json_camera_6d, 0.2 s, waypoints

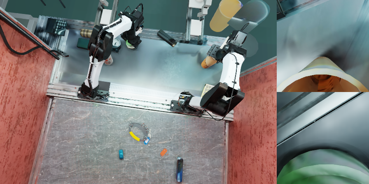R -48 -342 1017, -1 20 98, 79 60 -11, 83. L 462 -217 854, 21 -19 96, 87 49 -10, 78. Camera 949, 0 -19 -98
{"right": {"position": [-0.048, -0.342, 1.017], "rotation": [0.611, -0.774, 0.168, 0.791, 0.601, -0.114], "gripper": 0.083}, "left": {"position": [0.462, -0.217, 0.854], "rotation": [0.454, -0.851, -0.265, 0.866, 0.491, -0.096], "gripper": 0.078}}

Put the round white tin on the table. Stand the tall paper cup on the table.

{"right": {"position": [-0.048, -0.348, 0.982], "rotation": [0.610, -0.774, 0.169, 0.792, 0.599, -0.114], "gripper": 0.076}, "left": {"position": [0.460, -0.218, 0.817], "rotation": [0.455, -0.851, -0.264, 0.865, 0.492, -0.096], "gripper": 0.076}}
